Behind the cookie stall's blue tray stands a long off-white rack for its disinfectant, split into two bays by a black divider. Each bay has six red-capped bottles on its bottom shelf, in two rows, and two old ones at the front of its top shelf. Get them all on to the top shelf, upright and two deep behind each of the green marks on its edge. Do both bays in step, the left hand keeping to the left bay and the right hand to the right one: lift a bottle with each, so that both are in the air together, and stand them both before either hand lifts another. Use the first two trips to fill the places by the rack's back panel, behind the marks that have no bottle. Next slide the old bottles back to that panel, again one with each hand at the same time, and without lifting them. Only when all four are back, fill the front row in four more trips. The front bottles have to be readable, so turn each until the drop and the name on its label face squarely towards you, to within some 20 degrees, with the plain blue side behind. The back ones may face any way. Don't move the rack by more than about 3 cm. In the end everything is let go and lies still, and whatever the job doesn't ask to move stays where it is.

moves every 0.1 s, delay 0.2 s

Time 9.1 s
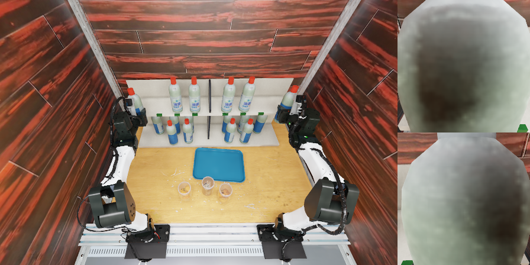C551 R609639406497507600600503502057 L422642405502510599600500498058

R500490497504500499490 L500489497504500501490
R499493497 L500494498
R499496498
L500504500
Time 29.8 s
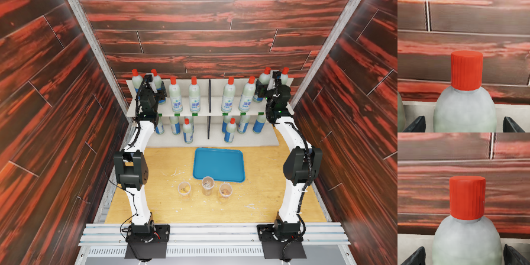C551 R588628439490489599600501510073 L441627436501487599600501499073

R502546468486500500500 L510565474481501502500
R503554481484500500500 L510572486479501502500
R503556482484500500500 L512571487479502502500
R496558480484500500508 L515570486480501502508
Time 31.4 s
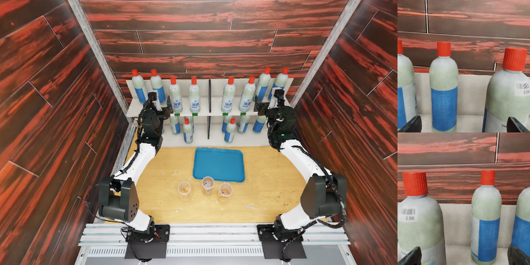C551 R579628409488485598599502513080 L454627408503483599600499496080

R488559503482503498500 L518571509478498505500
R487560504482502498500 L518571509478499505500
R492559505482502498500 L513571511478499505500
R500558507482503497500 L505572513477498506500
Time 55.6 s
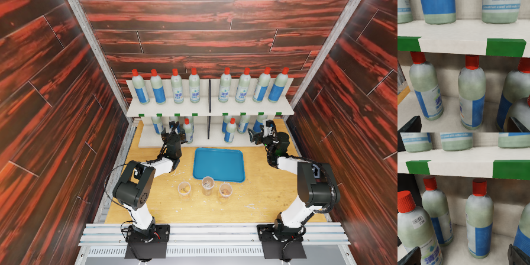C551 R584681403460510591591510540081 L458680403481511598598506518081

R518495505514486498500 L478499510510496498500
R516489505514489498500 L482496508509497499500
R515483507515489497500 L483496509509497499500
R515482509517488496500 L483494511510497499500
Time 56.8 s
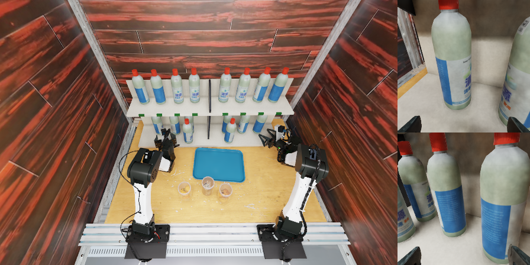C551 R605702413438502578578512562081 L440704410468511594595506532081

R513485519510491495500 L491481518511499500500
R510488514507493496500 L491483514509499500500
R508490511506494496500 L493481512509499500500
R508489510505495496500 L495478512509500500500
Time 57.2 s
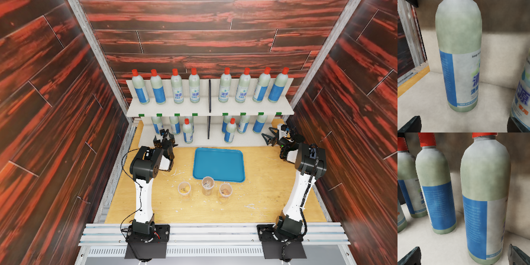C551 R609703418432500573573509568081 L437707413466510593594506534081

R507488511506496496500 L496478513509500500500
R507487510506496496500 L495478512509500500500
R507487509506497496500 L496479511508500500500
R506487507506498496500 L497477509508500500500
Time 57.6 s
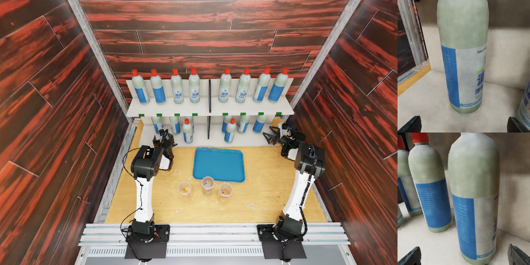C551 R611704421429500571570510570081 L435709415465509593594505535081

R505486507506498496500 L498477510508500500500
R505486508506498495500 L498478510508500500500
R505485509507498495500 L497478510508500500500
R504485506507499495500 L497478508508500500500
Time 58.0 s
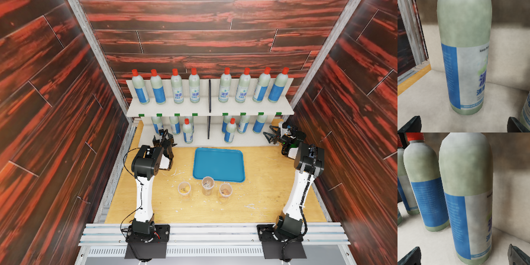C551 R612705423428500570569511571081 L435709416464509593593505535081

R503485504507499496500 L498476507508500500500
R502485502507499496500 L499475507508500500500
R502484502507499495500 L499474507509500500500
R503483503508499495500 L499474507509501500500
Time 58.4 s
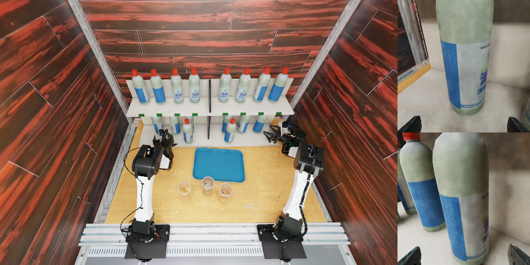C551 R612706423428501569569511572081 L435710416464509593593505536081

R503482503508500495500 L499477506507501500500
R503483503508500496500 L499484503505500500500
R501487501506500497500 L500490502
R500488501505500497500 L501491501
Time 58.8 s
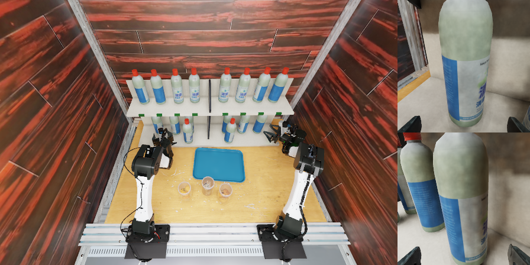C551 R613705424427500569569508572081 L434706418464504593593503536081

R500490500503500498500 L501494500
R500492500 L501496500
R500492501 L501496500
R500492500 L501496500
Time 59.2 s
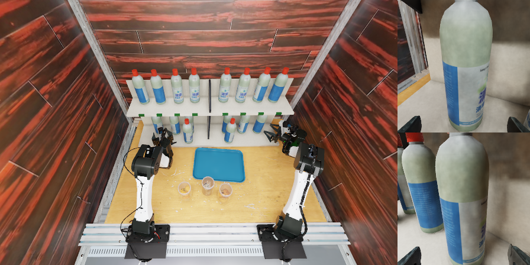C551 R613704424427500569569505573081 L434705418464503593593503536081

R500492500 L501496500
R500493500 L501497500
R500496500 L501497500
hold
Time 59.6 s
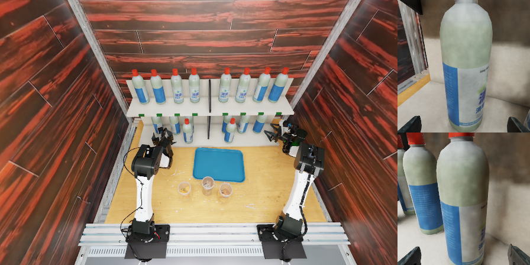C551 R613702424427499569569503573081 L434704418464502593593502536081

R500503500
R500503500
R500503500 L500502500
R500503500
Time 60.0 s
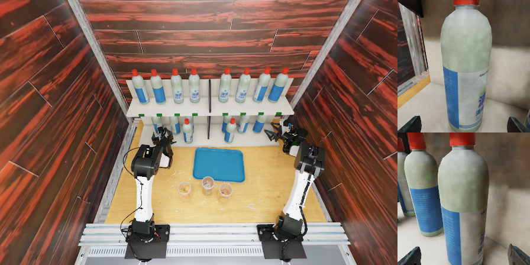C551 R613701424427499569569503573081 L434704418464502593593502536081

R500503500 L499502500
R500503500 L499502500
R500502500 L500502500
R500502500
R493504505500498500500 L495503507
R486506511500497500500 L489505514
R478507519500496500500 L485506526
R472515523498496501500 L481515534
R469523522496496502500 L483525532495500501500
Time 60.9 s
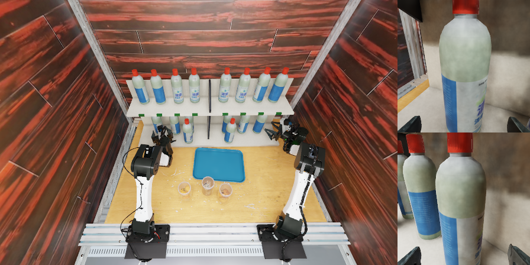C551 R613697427427498568568500573081 L432699422464498593593500536081

R474526519494497502500 L487530527493501501500
R484523515494500502500 L492528519492502501500
R490519513495501502500 L494524516493502501500
R493518510496502502500 L495523512494501500500
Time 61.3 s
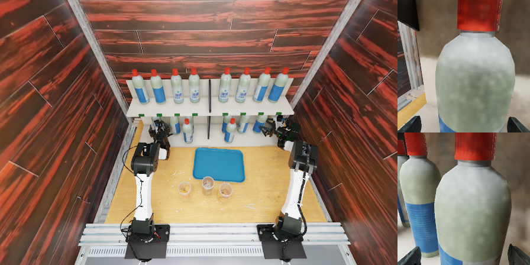C551 R603699432422498563563501578081 L427700432463498593593500537081

R492519509496502501500 L495523510494501500500
R492520507496501501500 L496525507494501500500
R493519507496501501500 L496525505495501500500
R496518506497501501465 L496524503495500500465
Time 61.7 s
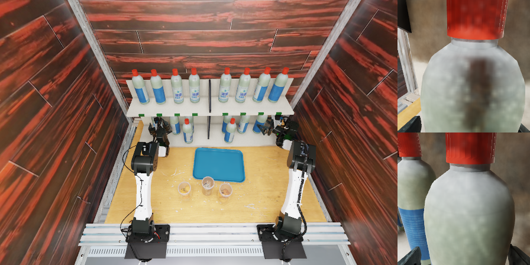C551 R602699434423498563563501577081 L426700435463499593593501537081

R498519504497501501465 L497524502496500500465
R498520503497501501482 L498523501496500500481
R497520502497500501489 L497523500496500500489
R496501503497500501489 L500503498496500500489
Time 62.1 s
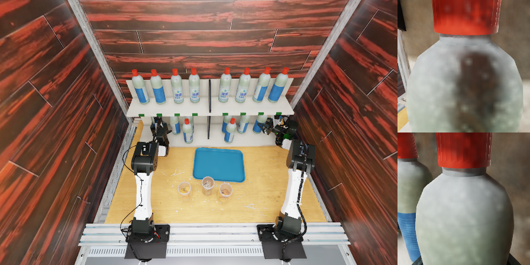C551 R602698435423498564564501577058 L427700436465500593593501535058

R496481503497501501489 L503483496496501500490
R498478498498503501490 L505481492496501500490
R502477493498505501490 L506479489497502500490
R506477478499509500490 L511479480500505500490
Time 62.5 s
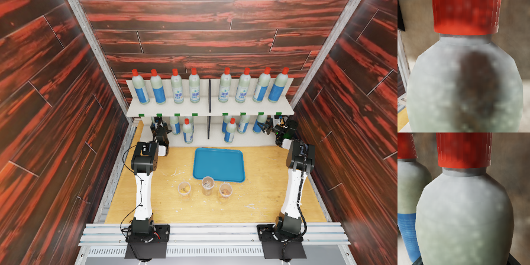C551 R602698436424499564564503576057 L427700436465503594594503535058

R512478466501512500490 L515479474502508500490
R510478470502510500490 L514479478504507499490
R511478469505511499490 L517479476505508499490
R511477466506513499490 L520478473506509499490
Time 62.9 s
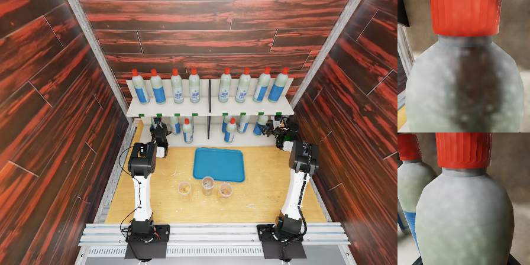C551 R601698427429502571571508570057 L428700429468508594595504532058

R511477458506515499490 L523478466506511499490
R512476458506517499490 L526480462507513499490
R512474461507519499490 L528480460508515499490
R511473467508519499490 L527481464508515499490
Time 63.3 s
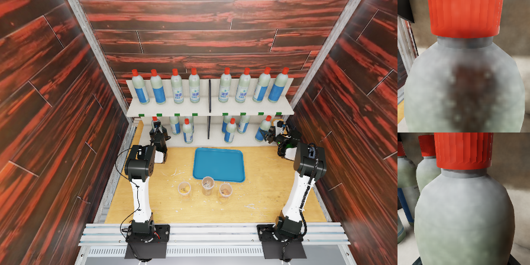C551 R603698415439503579579508561057 L431700420474508596597504525058

R508465474508520499490 L530477464508517499490
R505457479508522499490 L534473464508519499490
R504456486509518498490 L530473472508516499490
R506446491511519497490 L534463477508519499490
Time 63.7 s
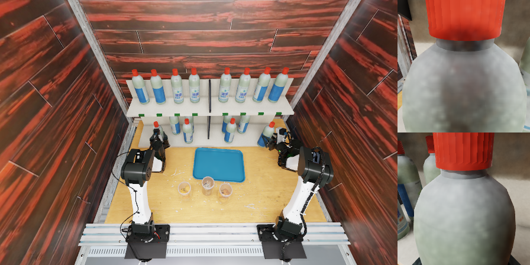C551 R605698404455507589589509544057 L436700408486508599599503514058

R509436494513522496490 L537452480509522499490
R512425493514526495490 L541440480509525498490
R511426496516520495490 L533441487512519498490
R513422498518521494490 L532430491515519497490
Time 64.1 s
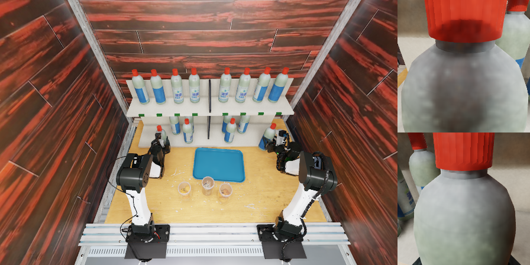C551 R605696400474514595596510525057 L444700401503515599600502497058

R514423498517523495490 L532423493516520497490
R512433497515519496490 L526429494515516498490
R511425496517520495490 L527419496517518497490
R510432497518515496490 L520425500519513497490
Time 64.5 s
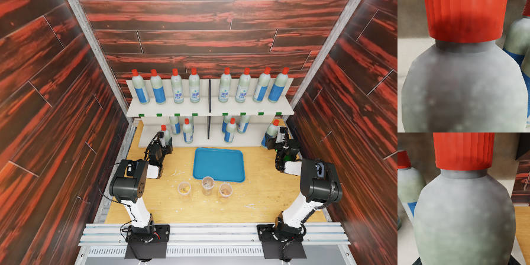C551 R606687400492516598600506507057 L452694398520518596598499480058

R511422497518519496490 L524416501519516497490
R509423498520514496490 L518420501520512497490
R508423500521510496490 L513424501520509497490
R507423502524506497490 L508430501521505498490
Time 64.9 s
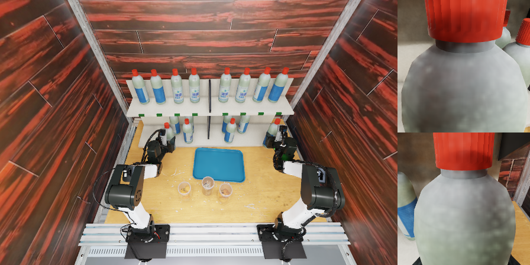C551 R607686398506522597600503493057 L457690398532520593595496468058

R506425504524504497490 L504437501520503498490
R504425504524503497490 L503437501520502498490
R502424504525502497490 L503435502522502498490
R501426504525501497490 L502436502522502498490
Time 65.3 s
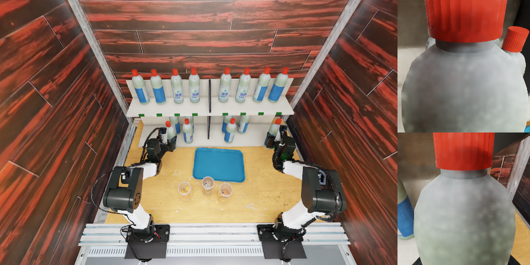C551 R609685398510523597599501489057 L459688398535521591594495465058

R502423501522508497490 L510430501519507498490
R503427500517515497490 L518430500514513498490
R505432498512521498490 L526432498509518498490
R510441496507525499490 L532440496505522499490
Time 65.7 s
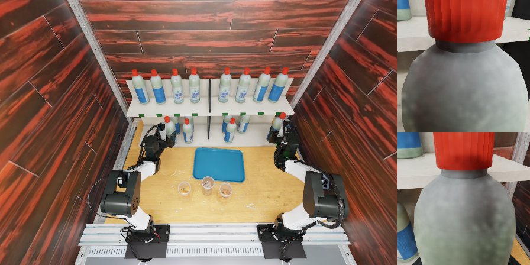C551 R609668399517508598599500483057 L461671399540507591592499460058

R515451494503529500490 L534453495500523500490
R518461494500531500490 L536464495497524501490
R518465495499531501490 L537468496495524501490
R518467498499530501490 L537471500495524501490
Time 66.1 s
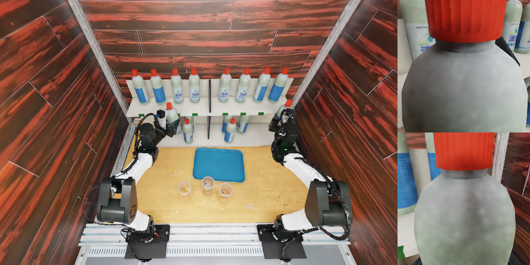C551 R608648399538500593593500462057 L470648400559500581581502441058

R518471502498530501490 L535474505495523501490
R516484510497528501490 L531489513494520501490
R513497516494525501490 L527504518492517501490
R510511516493518500490 L520517518491512501490
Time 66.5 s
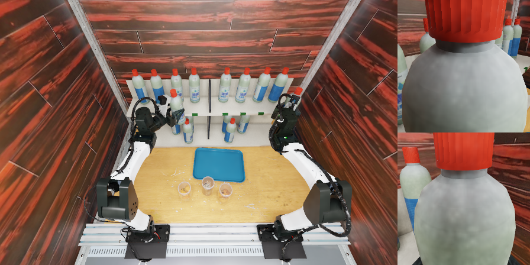C551 R611629399561496579579503439057 L479630400575497566566505425058

R507518514493512500490 L514521516491508501490
R505520510494507500490 L510520512493505501490
R502517509496504500490 L508516509495503501490
R500515509497502500490 L506514508496501501490
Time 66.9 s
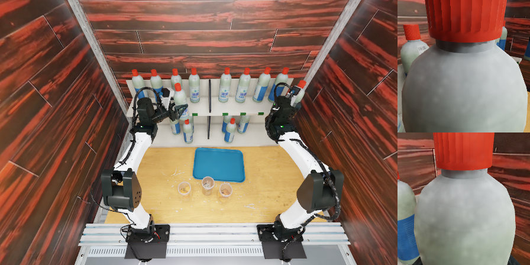C551 R613628402572499569569501428057 L483630403581500559559501419058

R499514509 L505514508497501500490
R499514509 L505515508497500500490
R499515510 L505515508
R498516510 L505513508
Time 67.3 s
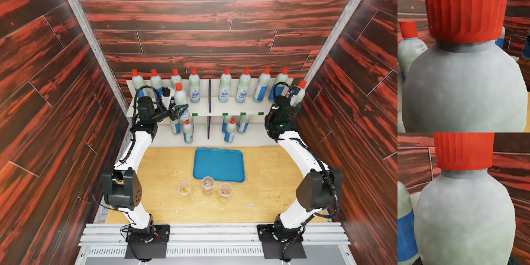C551 R613627402574499568568501426057 L483630403582501558558500418058

R498515509 L503509506
R499509506 L501503503
R500502501 L499498501
R500498499 L499497500
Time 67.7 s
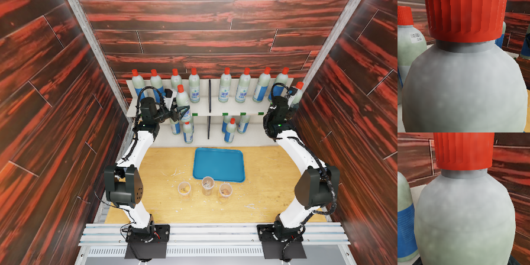C551 R613632404574501568568498426057 L484635405582503557557498418058

R500498499 L499497499
R500498499 L499497499
R500498499
R500498499
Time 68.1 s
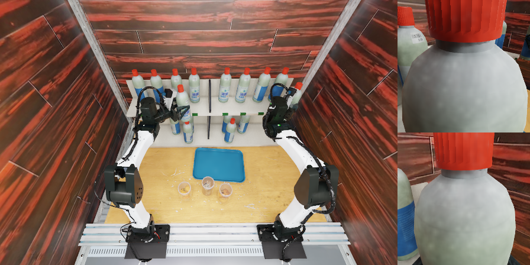C551 R613632404574501568568498426057 L484634405582503557557499418058

R500498499
R499495503501503500490 L504497502500504500490
R497493506501506500490 L508494506500507500490
R498489517501512500490 L516489516500513500490
R499490525499518500490 L523488525499519500490
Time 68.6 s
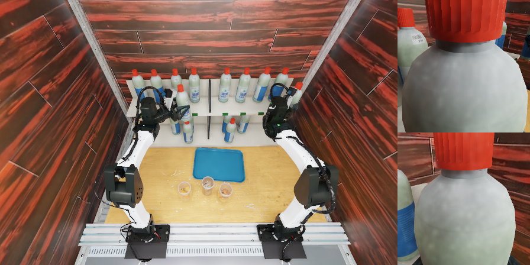C551 R612630405575500566566500425057 L485633406583502556556500417058

R500499530497520499490 L527498528497521500490
R501510528494520499490 L528510526494521501490
R502520523491519499490 L526521521491520501490
R502522520490517499490 L522523519491518502490
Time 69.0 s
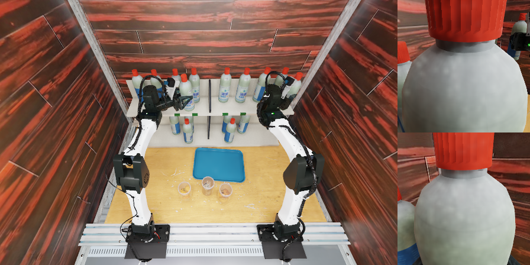C551 R611624415584496553554508416057 L491625417591497542543506410058

R502524516490514498490 L517525515491514502490
R501525512489511498490 L512527512491511501490
R501528507489508498490 L508529505491508501490
R501530504489504498490 L505530502491505501490
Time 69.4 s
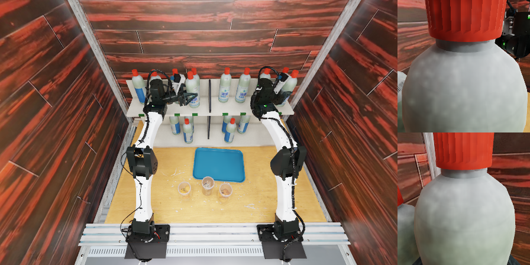C551 R611627422591497541541508409057 L497629424596498529530506405058

R501528502489502498490 L503527501492503501490
R501527502490501498490 L503526501493502501490
R502517500493501499490 L503519500494502501490
R502510499495501499490 L503513499496502501490
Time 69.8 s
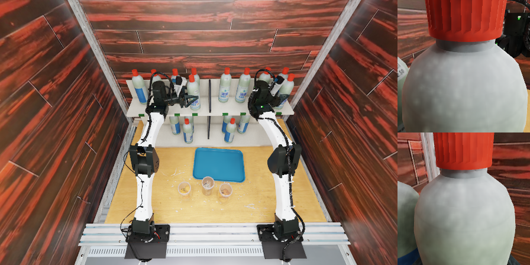C551 R611635424592498538538503408057 L498636425596500527527502404058

R503507498495501499517 L502509498497502500517
R503507498494501499516 L502509498497502500517
R503509498493501499512 L502511498496502501513
R503514499490501498500 L502519499490502501500
